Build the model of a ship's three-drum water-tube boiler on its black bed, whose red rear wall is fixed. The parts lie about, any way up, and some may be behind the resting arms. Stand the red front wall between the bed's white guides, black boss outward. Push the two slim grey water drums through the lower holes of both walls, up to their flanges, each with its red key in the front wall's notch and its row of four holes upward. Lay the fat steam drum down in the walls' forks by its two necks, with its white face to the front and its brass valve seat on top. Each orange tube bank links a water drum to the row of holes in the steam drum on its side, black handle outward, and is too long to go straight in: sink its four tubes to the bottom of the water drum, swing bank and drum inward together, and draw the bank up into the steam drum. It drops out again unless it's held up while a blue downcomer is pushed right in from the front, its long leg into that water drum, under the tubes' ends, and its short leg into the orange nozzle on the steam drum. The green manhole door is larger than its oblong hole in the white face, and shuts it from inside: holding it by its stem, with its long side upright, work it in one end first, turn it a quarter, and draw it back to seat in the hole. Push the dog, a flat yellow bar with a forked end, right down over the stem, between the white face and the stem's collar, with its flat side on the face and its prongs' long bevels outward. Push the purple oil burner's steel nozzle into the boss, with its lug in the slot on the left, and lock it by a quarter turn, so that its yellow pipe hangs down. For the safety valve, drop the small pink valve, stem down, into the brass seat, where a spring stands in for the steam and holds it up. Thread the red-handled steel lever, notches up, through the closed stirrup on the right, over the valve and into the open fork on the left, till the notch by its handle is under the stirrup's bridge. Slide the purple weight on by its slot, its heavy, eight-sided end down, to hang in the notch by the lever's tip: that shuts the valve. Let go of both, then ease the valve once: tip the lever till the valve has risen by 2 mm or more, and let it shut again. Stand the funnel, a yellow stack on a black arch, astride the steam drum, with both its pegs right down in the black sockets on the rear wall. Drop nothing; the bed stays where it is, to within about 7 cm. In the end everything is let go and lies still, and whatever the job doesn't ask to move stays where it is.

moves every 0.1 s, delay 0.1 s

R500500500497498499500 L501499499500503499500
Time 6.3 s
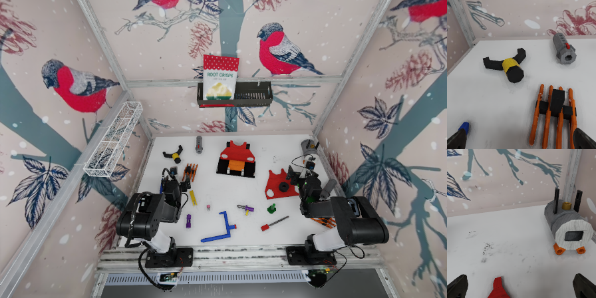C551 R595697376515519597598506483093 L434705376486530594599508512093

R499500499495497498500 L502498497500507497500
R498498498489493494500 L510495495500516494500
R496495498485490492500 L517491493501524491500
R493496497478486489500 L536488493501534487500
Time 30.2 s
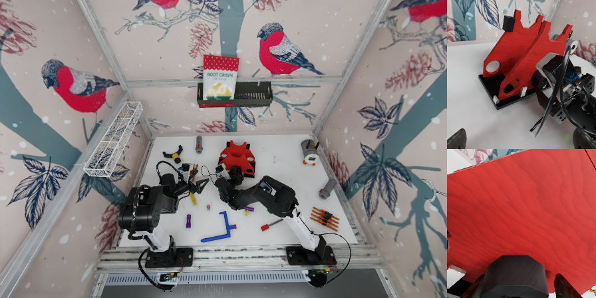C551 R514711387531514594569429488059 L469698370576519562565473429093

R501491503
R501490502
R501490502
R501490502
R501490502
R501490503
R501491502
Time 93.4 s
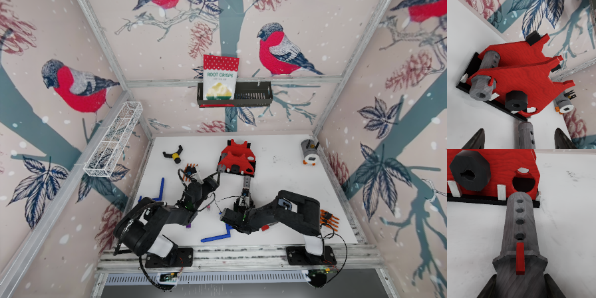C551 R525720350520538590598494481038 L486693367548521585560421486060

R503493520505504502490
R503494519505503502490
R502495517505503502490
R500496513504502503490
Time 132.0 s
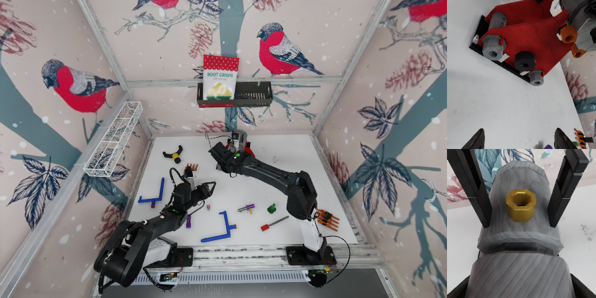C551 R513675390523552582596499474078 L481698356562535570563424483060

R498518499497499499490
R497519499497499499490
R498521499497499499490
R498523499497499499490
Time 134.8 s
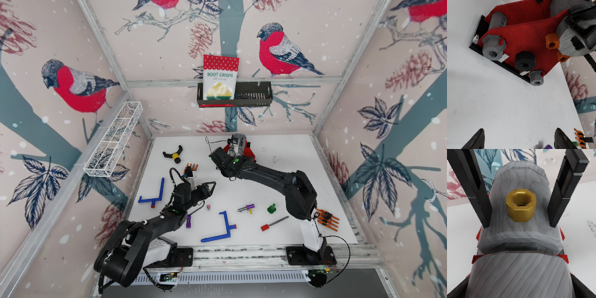C551 R512683390523551583596501473078 L481698356562535570563424483060

R500515497495498498490
R500511498496499498490
R500508498497499498490
R500508498497499498490
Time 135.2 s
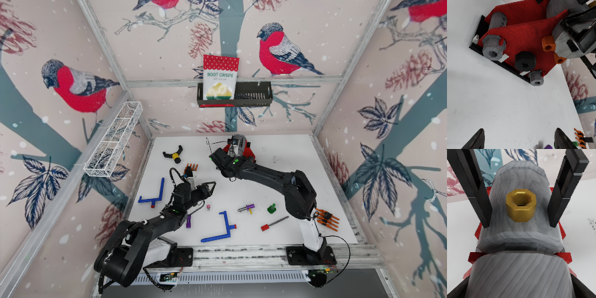C551 R512685390522552582596500474078 L481698356562535570563424483060

R501508498497499498490
R501508498497499498490
R499503500498499500490 L494496503
R497498501500499501490 L489491505
R496495501501499502490 L479485516502495500500
R495493502502499503490 L475479525505491500500
R496493502502500503515 L476479528506490500500
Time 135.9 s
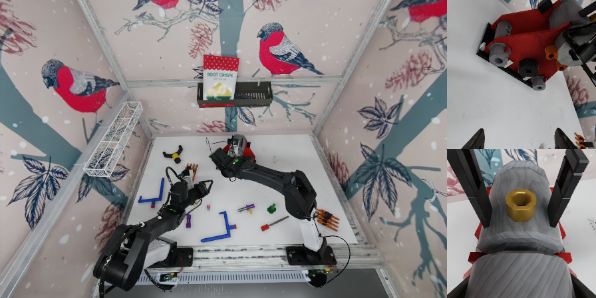C551 R512685390522552582596500474078 L476696359559535573563424485060

R496493502502500503515 L478482527506489500500
R494488495502499503512 L483487522505491500500
R491485487 L486488518505492500500
R491480478498495500500 L490489513504494500500
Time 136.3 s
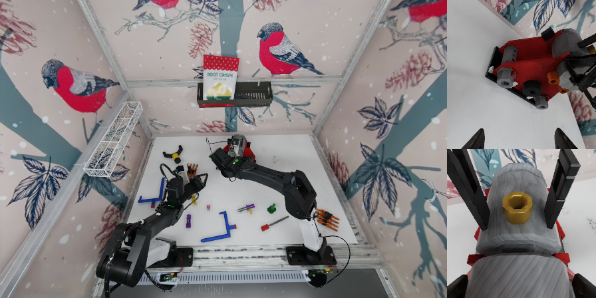C551 R512684390523551583596501472092 L470693365552532579564424488060

R492474471496491498500 L493489511504496500500
R500468464490481493500 L496491509503497500500
R508466459484472488500 L496492508503498500500
R515478450478462483500 L497492507503498500500
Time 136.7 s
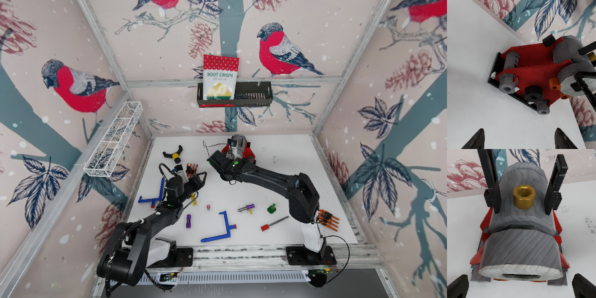C551 R511679383519553582598497480092 L469692367550531581565425489060

R515493444473456478500 L497493507503498500500
R516512440470452475489 L497493507502498500500
R515524438469451474489 L497493507
R517534437468450474487 L497493507
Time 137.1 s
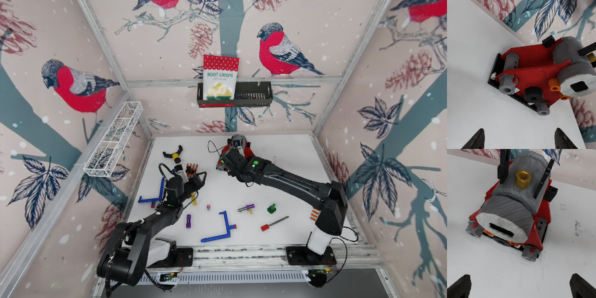C551 R518672368502568574596479516085 L469692367550531581565425488060

R517537436468449475493 L497494506
R515539439468449476487 L497494506
R514540441468450477490 L497495506
R509542445467450478485 L497495506
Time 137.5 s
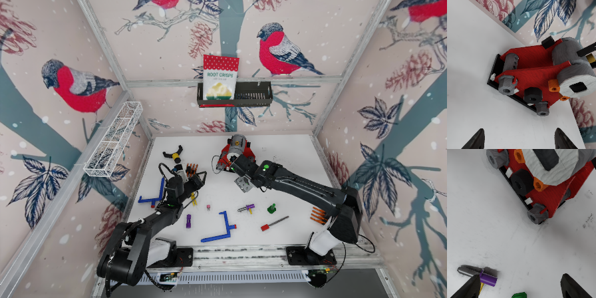C551 R524682352496586551573468561068 L469691367550530581565425488060

R507543448467450478490 L497495506
R500545455467451478495 L497495506
R494548460466452478500 L497495506
R486540469467455480500 L497496505
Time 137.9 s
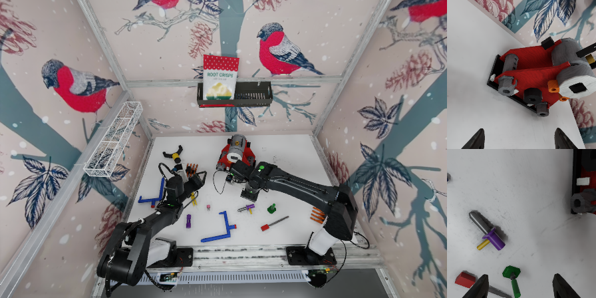C551 R526694341502597524533476591056 L469691367550530581565425488060

R480530476470459484500 L498498503
R479519480474465488500
R482514480476470490500
R489510480480478492500
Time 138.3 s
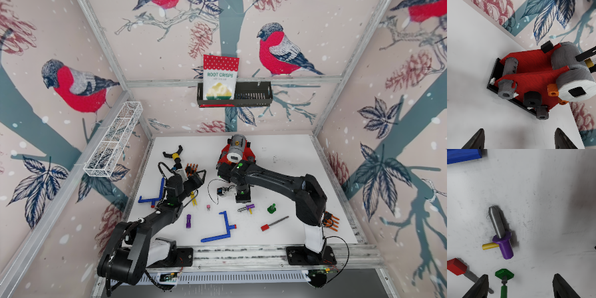C551 R519704341515599507498494600056 L469690368549529582565425488060

R495509480482483494500
R502517479485489496500
R506525479487492497500
R506528479488494498500
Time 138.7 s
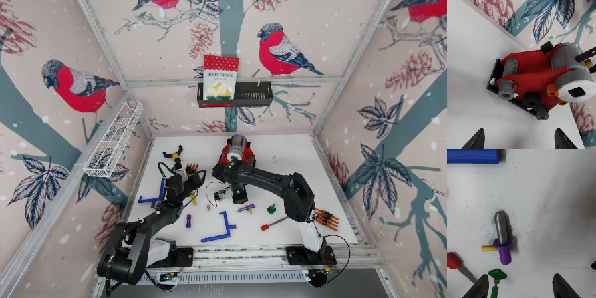C551 R517707341520598502484502599056 L469690368549529582565425488060

R504527481489496499500
R499517485491496501500
R497512486491497502500
R498509485491497501500
